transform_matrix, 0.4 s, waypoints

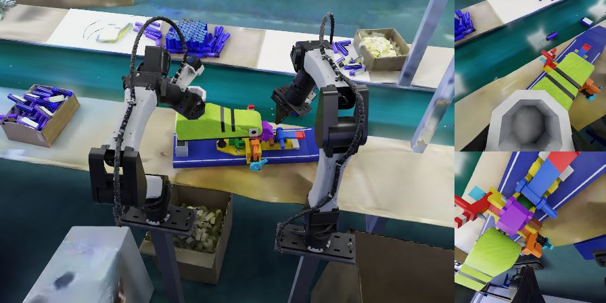R 271 -78 170, -7 36 -93, -60 -76 -24, 0. L 251 165 225, 63 -38 -67, -53 -84 -2, 67. Camera -579 -89 970, 66 12 -74, 19 -98 0
right matrix: 0.793 -0.604 -0.074 0.271 -0.544 -0.758 0.360 -0.078 -0.274 -0.245 -0.930 0.170; gripper: 0.000
left matrix: 0.559 -0.534 0.634 0.251 -0.375 -0.845 -0.382 0.165 0.739 -0.024 -0.673 0.225; gripper: 0.067

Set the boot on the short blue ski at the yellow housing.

left matrix: 0.576 -0.511 0.638 0.254 -0.365 -0.859 -0.358 0.170 0.731 -0.027 -0.682 0.216; gripper: 0.026
